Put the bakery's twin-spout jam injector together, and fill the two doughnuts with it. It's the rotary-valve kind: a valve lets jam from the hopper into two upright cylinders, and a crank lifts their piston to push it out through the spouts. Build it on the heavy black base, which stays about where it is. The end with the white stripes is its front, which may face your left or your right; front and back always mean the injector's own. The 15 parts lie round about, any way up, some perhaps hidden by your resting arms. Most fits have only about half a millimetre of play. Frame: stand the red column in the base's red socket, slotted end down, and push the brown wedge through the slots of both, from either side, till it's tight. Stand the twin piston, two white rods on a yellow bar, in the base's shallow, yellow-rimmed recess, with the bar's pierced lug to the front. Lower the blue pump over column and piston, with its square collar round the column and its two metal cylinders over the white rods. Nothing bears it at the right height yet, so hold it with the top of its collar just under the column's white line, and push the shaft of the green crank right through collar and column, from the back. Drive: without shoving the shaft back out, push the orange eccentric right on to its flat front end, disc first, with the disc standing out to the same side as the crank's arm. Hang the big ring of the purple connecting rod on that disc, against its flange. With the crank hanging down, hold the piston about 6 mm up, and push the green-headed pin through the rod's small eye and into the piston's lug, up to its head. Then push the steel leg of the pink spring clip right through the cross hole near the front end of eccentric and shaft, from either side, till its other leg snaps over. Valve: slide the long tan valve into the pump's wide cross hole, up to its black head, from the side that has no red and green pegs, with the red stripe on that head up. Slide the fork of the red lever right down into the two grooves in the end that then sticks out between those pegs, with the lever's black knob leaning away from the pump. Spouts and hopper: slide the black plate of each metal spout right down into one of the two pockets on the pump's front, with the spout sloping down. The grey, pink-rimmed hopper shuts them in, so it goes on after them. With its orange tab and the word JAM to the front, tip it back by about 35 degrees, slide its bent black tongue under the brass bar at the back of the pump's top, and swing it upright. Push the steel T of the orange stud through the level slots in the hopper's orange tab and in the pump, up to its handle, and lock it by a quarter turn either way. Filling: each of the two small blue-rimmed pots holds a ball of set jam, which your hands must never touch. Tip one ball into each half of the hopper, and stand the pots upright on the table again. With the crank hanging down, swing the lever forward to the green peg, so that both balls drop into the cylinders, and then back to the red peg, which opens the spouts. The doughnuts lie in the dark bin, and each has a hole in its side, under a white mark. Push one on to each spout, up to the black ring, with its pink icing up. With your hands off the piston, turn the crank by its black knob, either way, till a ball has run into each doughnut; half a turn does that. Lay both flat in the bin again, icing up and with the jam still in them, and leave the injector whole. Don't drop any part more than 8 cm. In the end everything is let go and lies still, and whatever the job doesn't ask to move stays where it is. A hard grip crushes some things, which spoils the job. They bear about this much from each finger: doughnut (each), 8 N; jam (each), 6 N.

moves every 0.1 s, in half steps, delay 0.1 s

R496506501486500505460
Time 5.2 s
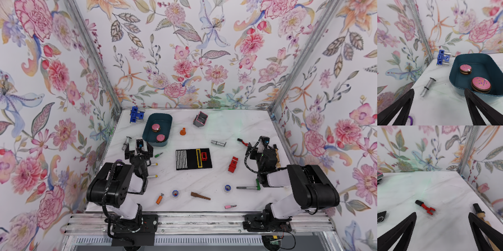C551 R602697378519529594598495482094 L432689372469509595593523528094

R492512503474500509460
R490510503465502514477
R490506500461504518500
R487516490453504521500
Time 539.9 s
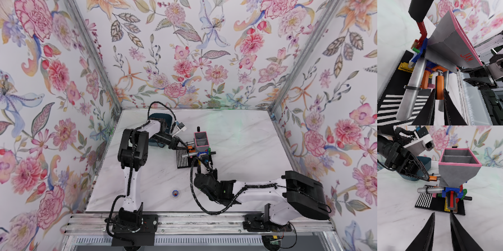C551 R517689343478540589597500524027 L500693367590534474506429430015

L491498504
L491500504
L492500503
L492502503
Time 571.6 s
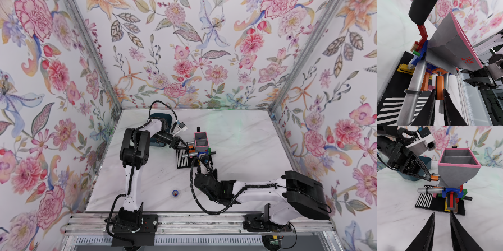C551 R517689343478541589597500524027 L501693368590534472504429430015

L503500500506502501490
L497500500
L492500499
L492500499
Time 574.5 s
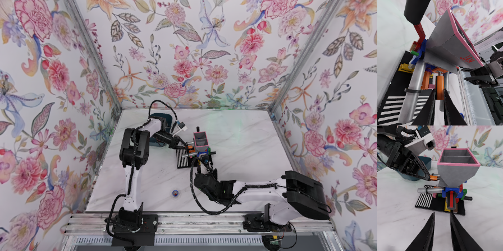C551 R517689343478541589597500524027 L500693368589535471504431428015

hold
hold
L507500500
L512498499
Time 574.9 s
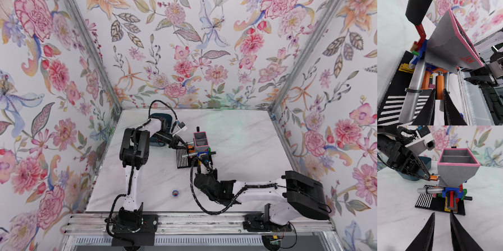C551 R517689343478541589597500524027 L500693368589535471505430429015

L512500499
L510500500
L509500498
L508500497
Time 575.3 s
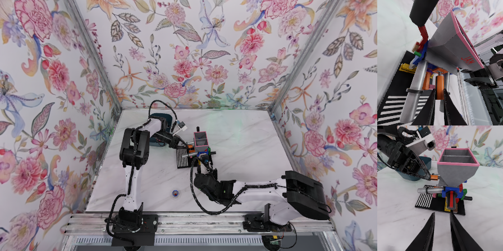C551 R517689343478541589597500524027 L500693368589535472506429430015

L508500497
L508500497505504496490
L506500495
L506500495
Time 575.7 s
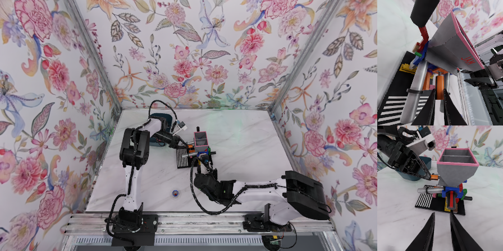C551 R517689343478541589597500524027 L500693368590535472506429429015

L505500496
L505500496
L505500496
L505500496
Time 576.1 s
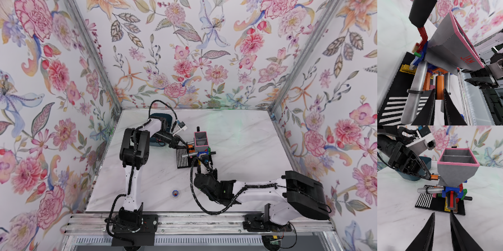C551 R517689343478541589597500524027 L500693368590535472505431428015

L505500496
L503500498
L503500498
L503500498
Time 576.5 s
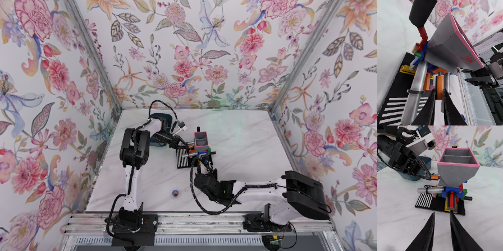C551 R517689343478541589597500524027 L501693368590534472504431428015

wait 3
L500500497
L498500494500500503490
L496500495
L496500495
L498500494
L498500494
L496500495
L496500495
L496500495
L496500495
L498500497
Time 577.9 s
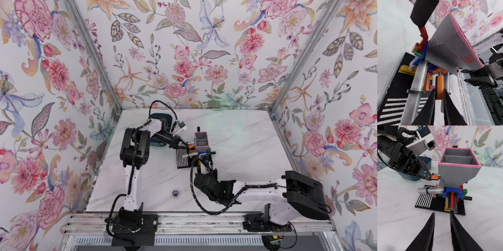C551 R517689343478541589597500524027 L501692368590533472503430429015

L498500497
L498500497
L498500497
L498500497
L499500496
L500500493504500505490
L500500493
L499498496504500505490
L497498502506500505490
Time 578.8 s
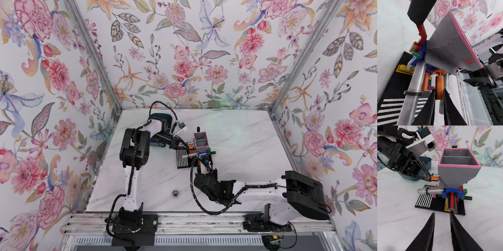C551 R517689343478541589597500524027 L502693367590533472503430429015

L493498500504500505490
L491498502502500506490
L490498500502500506490
L490498500502500506490
L490498500
